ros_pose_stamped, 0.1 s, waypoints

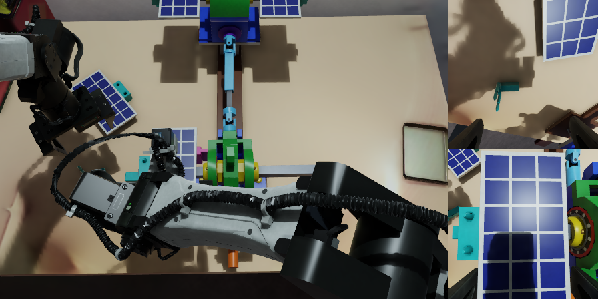R 243 80 165, 50 -4 -86, 0 -100 5, 94. L 380 256 110, -5 -12 -99, 53 -84 8, 93. Camera 12 -7 856, 41 0 -91, -1 -100 -1
right_pose: {position: {x: 0.2431, y: 0.0804, z: 0.1654}, orientation: {x: 0.965, y: 0.009, z: 0.261, w: 0.024}}
right_gripper: {position: 0.0936}
left_pose: {position: {x: 0.3798, y: 0.2558, z: 0.1102}, orientation: {x: 0.959, y: 0.276, z: -0.039, w: 0.052}}
left_gripper: {position: 0.0933}

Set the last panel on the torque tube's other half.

right_pose: {position: {x: 0.2438, y: 0.0813, z: 0.1670}, orientation: {x: 0.964, y: 0.010, z: 0.265, w: 0.020}}
right_gripper: {position: 0.0940}
left_pose: {position: {x: 0.4312, y: 0.2441, z: 0.1065}, orientation: {x: 0.950, y: 0.308, z: 0.042, w: 0.009}}
left_gripper: {position: 0.0940}
